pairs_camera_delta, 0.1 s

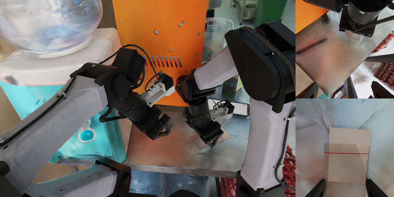R 202 132 717, 33 68 65, 41 52 -75, 66. L 22 67 578, 51 43 75, 61 44 -66, 87. Camera 565, -8 -80 -60

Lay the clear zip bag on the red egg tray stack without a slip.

R: position x=+9 y=-16 z=-8 rotation rx=+0.8 ry=+0.5 rz=-3.1 grip=-2 | L: position x=+0 y=+0 z=+0 grip=+1
